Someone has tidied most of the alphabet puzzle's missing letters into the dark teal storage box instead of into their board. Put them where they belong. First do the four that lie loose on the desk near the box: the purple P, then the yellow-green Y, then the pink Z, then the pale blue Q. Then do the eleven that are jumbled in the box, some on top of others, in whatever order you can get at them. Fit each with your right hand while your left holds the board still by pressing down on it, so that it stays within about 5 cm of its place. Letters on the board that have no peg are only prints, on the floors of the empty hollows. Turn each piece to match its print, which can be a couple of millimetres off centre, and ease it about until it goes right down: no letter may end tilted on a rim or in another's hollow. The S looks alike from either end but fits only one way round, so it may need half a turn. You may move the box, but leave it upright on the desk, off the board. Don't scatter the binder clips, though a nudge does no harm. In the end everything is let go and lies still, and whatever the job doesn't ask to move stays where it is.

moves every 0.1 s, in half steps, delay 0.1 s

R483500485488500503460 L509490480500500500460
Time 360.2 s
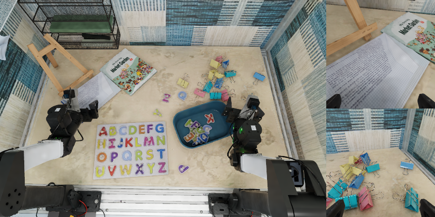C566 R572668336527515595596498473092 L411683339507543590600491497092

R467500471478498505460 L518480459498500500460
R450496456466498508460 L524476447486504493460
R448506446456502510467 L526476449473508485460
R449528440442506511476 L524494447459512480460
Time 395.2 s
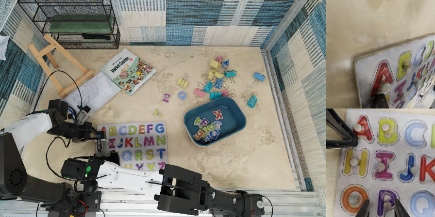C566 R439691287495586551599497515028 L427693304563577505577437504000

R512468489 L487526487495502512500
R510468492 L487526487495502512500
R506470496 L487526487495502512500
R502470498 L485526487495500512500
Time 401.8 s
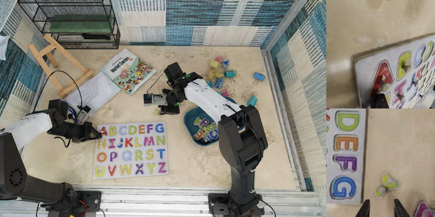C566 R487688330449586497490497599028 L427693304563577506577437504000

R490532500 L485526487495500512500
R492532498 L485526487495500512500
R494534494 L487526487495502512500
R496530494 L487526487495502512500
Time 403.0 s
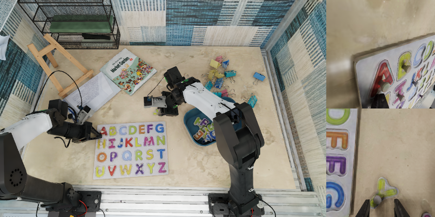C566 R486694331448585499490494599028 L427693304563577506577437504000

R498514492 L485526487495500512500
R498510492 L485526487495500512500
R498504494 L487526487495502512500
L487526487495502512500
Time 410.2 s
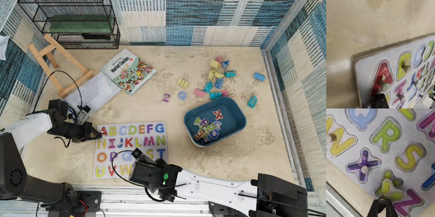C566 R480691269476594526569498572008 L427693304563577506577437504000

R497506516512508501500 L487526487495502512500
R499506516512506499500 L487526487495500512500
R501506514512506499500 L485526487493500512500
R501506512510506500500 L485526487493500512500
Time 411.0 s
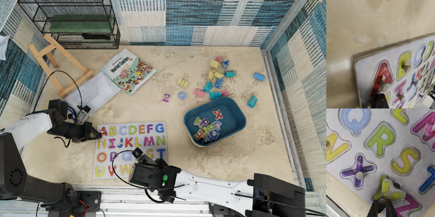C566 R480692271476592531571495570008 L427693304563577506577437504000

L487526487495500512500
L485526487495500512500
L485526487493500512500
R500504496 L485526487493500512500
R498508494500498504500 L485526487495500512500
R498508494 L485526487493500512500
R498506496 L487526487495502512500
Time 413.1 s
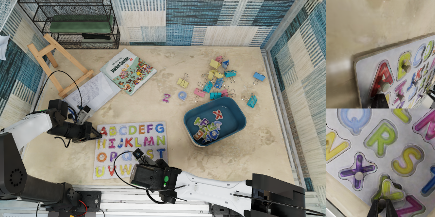C566 R480694271475591532571495570008 L427693304563577506577437504000

R498512498 L485526487495500512500
R498508500 L485526487495500512500
R498508502 L487526487495502512500
R500508500 L487526487493502512500
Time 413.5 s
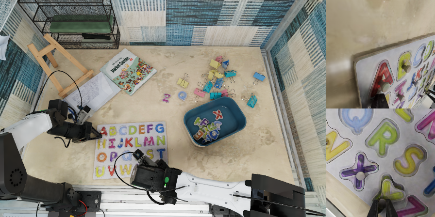C566 R480694270474591532571496570008 L427693304563577506577437504000

R500508500 L485526487495500512500
R502508500 L485526487495500512500
R502508500 L485526487493500512500
R502508500 L485526487493500512500
R502508500 L485526487495500512500
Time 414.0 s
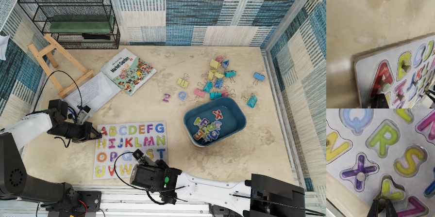C566 R479694271474591532571496570008 L427693304563577506577437504000

R500504500 L487526487495502512500
L487526487495502512500
L485526487495500512500
L485526487493500512500
L485526487493500512500
R498502506 L487526487495502512500
R494504510 L487526487495502512500
R492502510502498500500 L485526487493500512500
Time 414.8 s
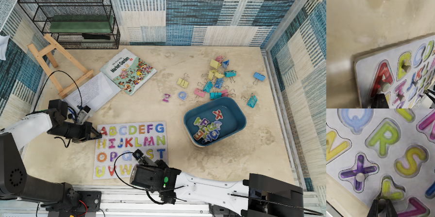C566 R479695271474591532571496570008 L427693304563577506577436504000

R492500506 L485526487495500512500
R496498504 L485526487495500512500
R494498504500498502500 L487526487495502512500
R494498504 L487526487493502512500
R496498504 L487526487495500512500
R496498504 L485526487495500512500
R496498504 L485526487493500512500
R496498502 L485526487493500512500
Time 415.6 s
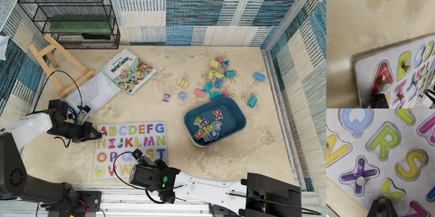C566 R478695271473591532571496570008 L427693304563577506577436504000

R496498502 L485526487495500512500
L485526487495500512500
L487526487493502512500
L487526487493502512500
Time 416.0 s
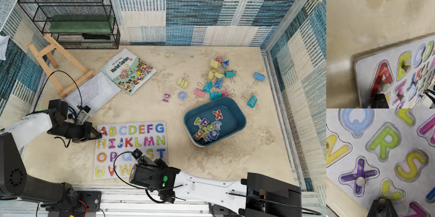C566 R478695271473591532571496571008 L427693304563577506577436504000

L485526487495500512500
L485526487495500512500
L485526487493500512500
L487526487493502512500
L487526487495502512500
R498500502504500504500 L485526487495500512500
R500502502508500506500 L485526487495500512500
R500502502508500508500 L485526487495500512500
R502504502510500510500 L487526487493502512500
R502504500512500509500 L487526487495502512500
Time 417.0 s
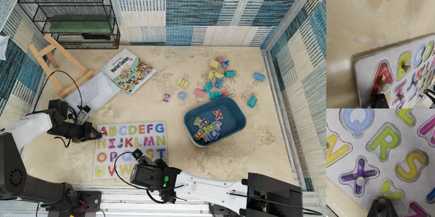C566 R478695271472590532570497571008 L427693304563577506577436504000

R502506500512500509500 L485526487495500512500
R504508500510502508500 L485526487495500512500
R508510500508502506500 L485526487495500512500
R506508498506502504500 L487526487493502512500
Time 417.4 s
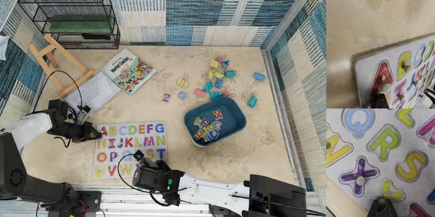C566 R478696271468588536570496571008 L427693304563577506577436504000

R504506498 L487526487493502512500
R504506498 L485526487495500512500
R506506498 L485526487495500512500
R506504500 L485526487495500512500
R506506500 L487526487493502512500
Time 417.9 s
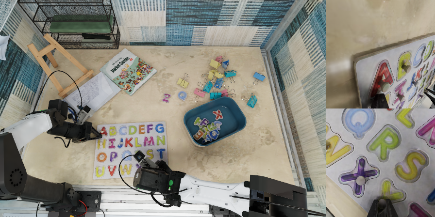C566 R478696271467587537570496571008 L427693304563577506577436504000

R504504500 L487526487493502512500
R504504498 L485526487495500512500
R504504498 L485526487495500512500
R504504498 L485526487493500512500
R506504500 L487526487495502512500
R506504500 L485526487495500512500
R506504500 L485526487495500512500
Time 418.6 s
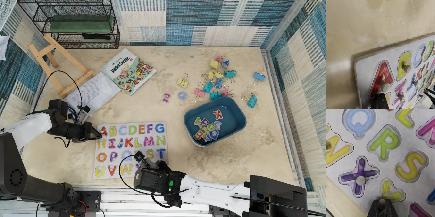C566 R478696271467587538570496571008 L427693304563577506577436504000

R506504500 L485526487493500512500
R506504500 L487526487493502512500
R504500500500500500521 L487526487495502512500
R502496500500500500521 L485526487495500512500
R502496500500500498514 L485526487495500512500
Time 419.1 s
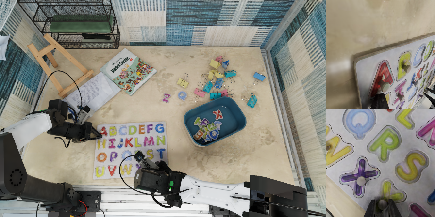C566 R478696271466586538570497571021 L427693304563577506577436504000

R506496498 L485526487495500512500
R506484498 L487526487493502512500
R506474498 L487526487493502512500
R506454498 L485526487495500512500
R504434498 L485526487495500512500
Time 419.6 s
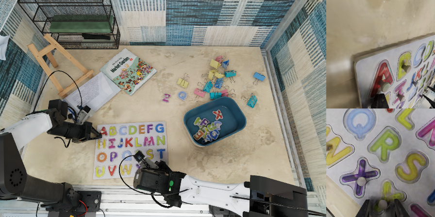C566 R478695271467586538570496571028 L427693304563577506577436504000

R504440498 L485526487493500512500
R508458498 L487526487493502512500
R516482497 L485526487495502512500
R516490495 L485526487493500512500
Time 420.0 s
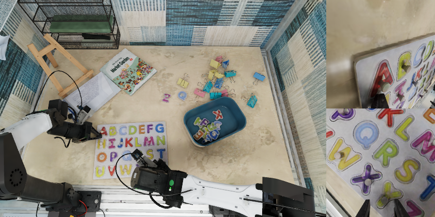C566 R477689272465586538570497571028 L427693304563577506577436504000

R512488495 L485526487493500512500
R510486498 L487526487495502512500
R506484500 L487526487495502512500
R502484500 L485526487493500512500
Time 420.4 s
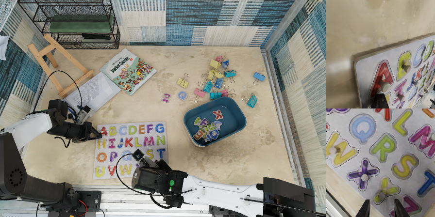C566 R479689271468587537570495571028 L427693304563577506577436504000

R498490500 L485526487493500512500
L485526487493500512500
L487526487493502512500
L485526487495500512500
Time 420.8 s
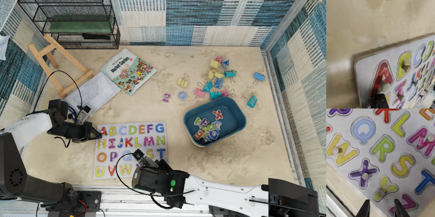C566 R479687271467587537570496571028 L427693304563577506577436504000

L485526487495500512500
R501486516500508502500 L485526487493500512500
R505474528500518502500 L487526487493502512500
R510474554498530502500 L487526487493502512500
R519482575498542500500 L485526487493500512500
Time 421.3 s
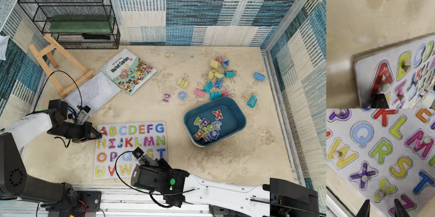C566 R478685273468587538573497568028 L427693304563577506577436504000

R526494587496548498500 L485526487495500512500
R530506587496550496500 L485526487495500512500
R530516583494550494500 L487526487493500512500
R532518583494550494500 L487526487493500512500
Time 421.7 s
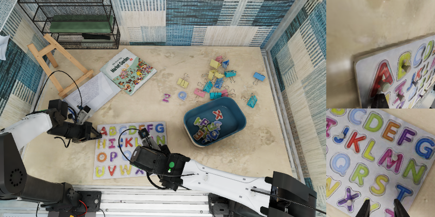C566 R481681287475586544587500549028 L427693304563577506577436504000

R530516585494552494500 L485526487495500512500
R530516585494552496500 L485526487495500512500
R530516583494552496500 L485526487493500512500
R532518581494552496500 L487526487493500512500
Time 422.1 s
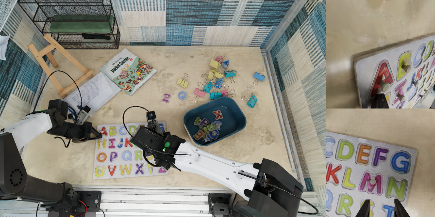C566 R484681302487588546597502524028 L427693304563577506577436504000

R532518581494552496500 L487526487493502512500
R532520583494552496500 L485526487495500512500
R534520583492552496500 L485526487495500512500
R536522580492552494500 L485526487495500512500
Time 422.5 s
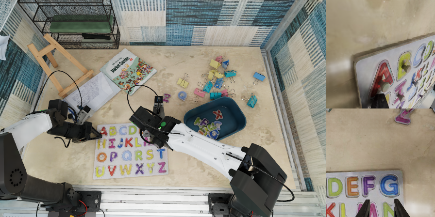C566 R486681316497588547600505498028 L427693304563577506577436504000

R538522578492552494500 L487526487493502512500
R537524574492552494500 L487526487495502512500
R539526572492552494500 L485526487493500512500
R541526572492552494500 L485526487493500512500
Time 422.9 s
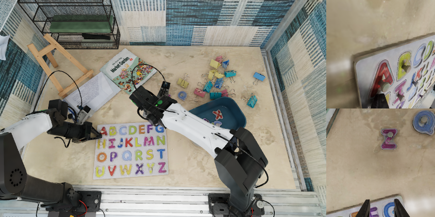C566 R489680331506589544596508472028 L427693304563577506577436504000

R536526544492538492500 L485526487493500512500
R536528538492534492500 L487526487493500512500
R533530531492532490500 L485526487495500512500
R530528539492532492500 L485526487493500512500
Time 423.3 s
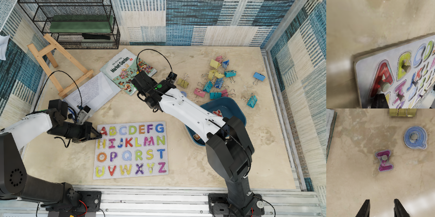C566 R492680342513590542588510453028 L427693304563577506577436504000

R529530527492526490500 L485526487493500512500
R533534517492522490500 L487526487493502512500
R529534511492518490500 L487526487495502512500
R525534513492516490500 L485526487495500512500
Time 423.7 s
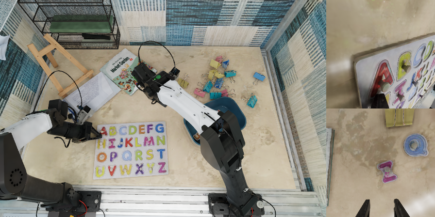C566 R493680348516591539581511442028 L427693304563577506577436504000

R523534515494516490500 L485526487495500512500
R525536513494514490500 L485526487493500512500
R525534511491514488500 L487526487493502512500
R523534511492514490500 L487526487493502512500
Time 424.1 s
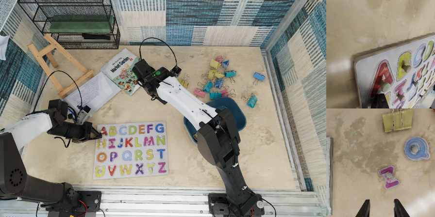C566 R494681351518591538577511437028 L427693304563577506577436504000

R523534511494512490500 L485526487495500512500
R524534501491508488500 L485526487495500512500
R522532497491506488500 L485526487493500512500
R518530495493504488500 L487526487495502512500
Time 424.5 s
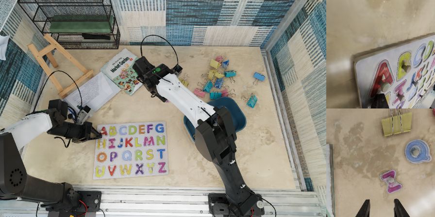C566 R495681353519591536574511433028 L427693304563577506577436504000

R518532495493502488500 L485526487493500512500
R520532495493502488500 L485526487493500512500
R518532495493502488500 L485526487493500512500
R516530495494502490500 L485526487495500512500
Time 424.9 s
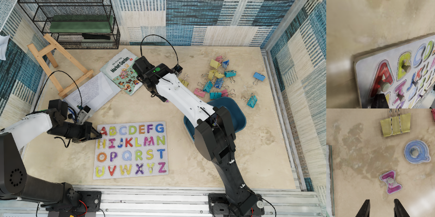C566 R495682353521591536573510433028 L427693304563577506577436504000

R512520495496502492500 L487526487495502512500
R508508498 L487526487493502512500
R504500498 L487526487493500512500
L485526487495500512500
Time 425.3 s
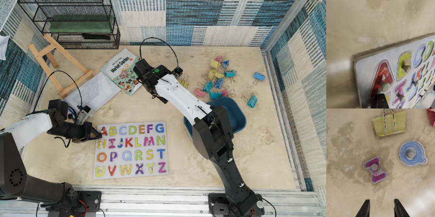C566 R497685352524591534573506432028 L427693304563577506577436504000

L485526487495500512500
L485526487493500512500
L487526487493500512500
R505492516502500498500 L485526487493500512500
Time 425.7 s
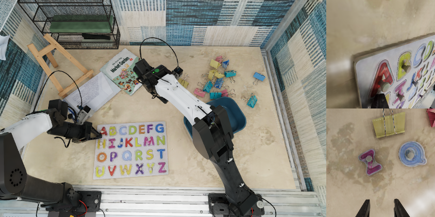C566 R497685352525591534573505432028 L427693304563577506577436504000

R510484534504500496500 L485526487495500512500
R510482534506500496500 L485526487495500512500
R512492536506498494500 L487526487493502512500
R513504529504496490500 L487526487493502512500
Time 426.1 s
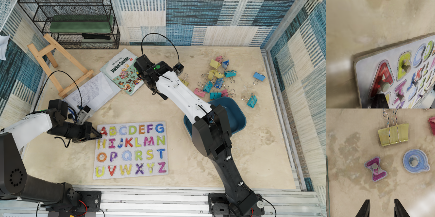C566 R498683357526590536571507430028 L427693304563577506577436504000

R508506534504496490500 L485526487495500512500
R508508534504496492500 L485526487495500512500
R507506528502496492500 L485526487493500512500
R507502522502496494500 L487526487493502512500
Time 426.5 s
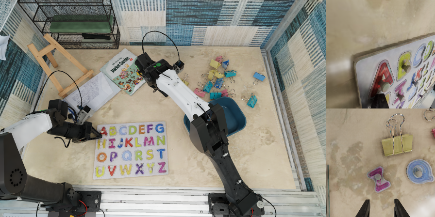C566 R500685361529588537572506430028 L427693304563577506577436504000

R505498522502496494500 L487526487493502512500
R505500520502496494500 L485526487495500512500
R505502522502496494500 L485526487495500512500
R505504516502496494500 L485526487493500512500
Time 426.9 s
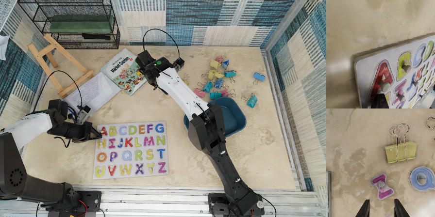C566 R501685364531587538572506430028 L427693304563577506577436504000

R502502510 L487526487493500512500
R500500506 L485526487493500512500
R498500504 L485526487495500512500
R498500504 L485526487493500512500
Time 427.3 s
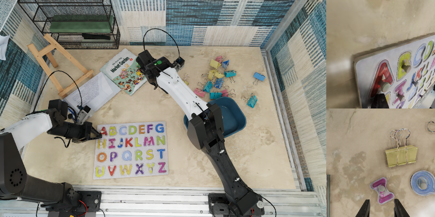C566 R501685365532586539572505430028 L427693304563577506577436504000

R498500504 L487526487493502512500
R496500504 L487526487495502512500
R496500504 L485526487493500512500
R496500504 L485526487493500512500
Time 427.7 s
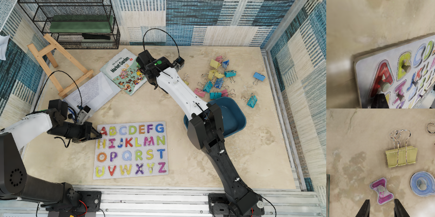C566 R501685365532586539573504431028 L427693304563577506577436504000

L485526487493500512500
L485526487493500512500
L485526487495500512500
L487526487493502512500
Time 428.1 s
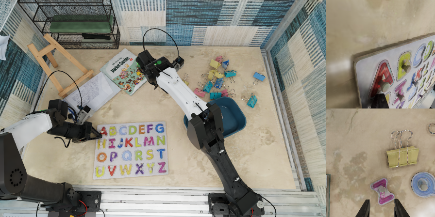C566 R501685366532586539573504432028 L427693304563577506577436504000

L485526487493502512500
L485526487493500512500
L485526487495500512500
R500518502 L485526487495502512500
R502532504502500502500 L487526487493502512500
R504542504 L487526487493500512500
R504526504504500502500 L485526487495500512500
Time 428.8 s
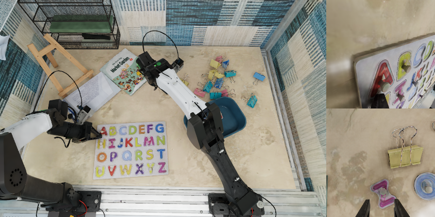C566 R501690365533586538573502432028 L427693304563577506577436504000

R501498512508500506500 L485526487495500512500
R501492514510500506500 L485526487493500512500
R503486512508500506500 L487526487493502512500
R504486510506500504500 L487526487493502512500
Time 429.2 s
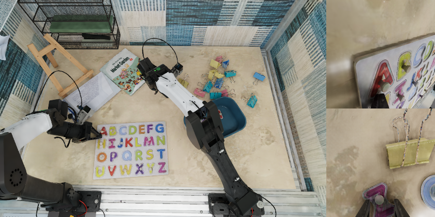C566 R502697366533586539573502432028 L427693304563577506577436504000

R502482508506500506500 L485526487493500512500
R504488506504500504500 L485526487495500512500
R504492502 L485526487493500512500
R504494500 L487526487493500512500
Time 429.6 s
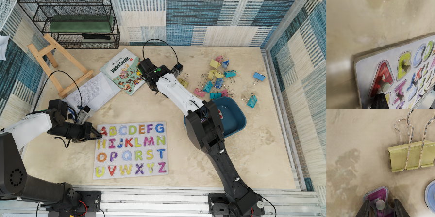C566 R502697367533585540573503432028 L427693304563577506577436504000

R504494500 L485526487493500512500
R504494496 L485526487495500512500
R504494496 L485526487495500512500
R506494496 L487526487493502512500
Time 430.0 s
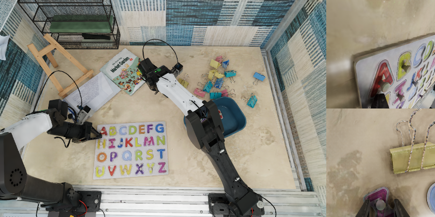C566 R502697368533585541573504432028 L427693304563577506577436504000

R506494496 L487526487493500512500
R504494496 L485526487495500512500
R504494496 L485526487493500512500
R502494496 L485526487493500512500
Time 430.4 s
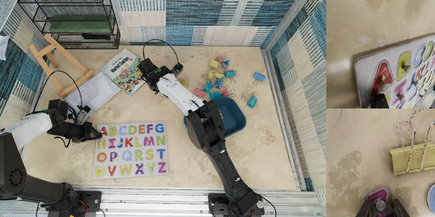C566 R502697368533585542573505432028 L427693304563577506577436504000

R502494496 L487526487493502512500
R498494496 L485526487495500512500
R498494496 L485526487493500512500
R498494496 L485526487493500512500
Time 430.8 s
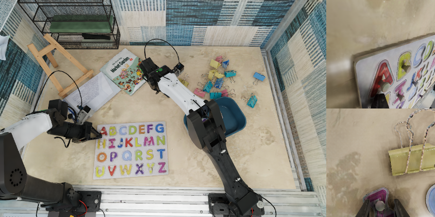C566 R502697368532585541573505432028 L427693304563577506577436504000

R498494496 L487526487493500512500
R498494496 L487526487495502512500
R498494498 L485526487493500512500
R498494500 L485526487493500512500
R496494502 L485526487493500512500
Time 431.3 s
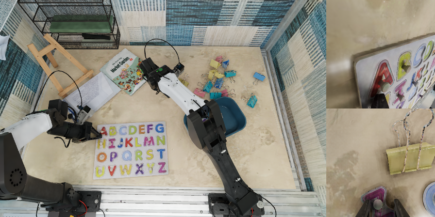C566 R503697367532586540573504432028 L427693304563577506577436504000

R496496502 L485526487495500512500
R498496504 L485526487493500512500
R498496504502500502494 L487526487493502512500
R498496504502500502494 L487526487493500512500
R498496504502500502488 L485526487493500512500
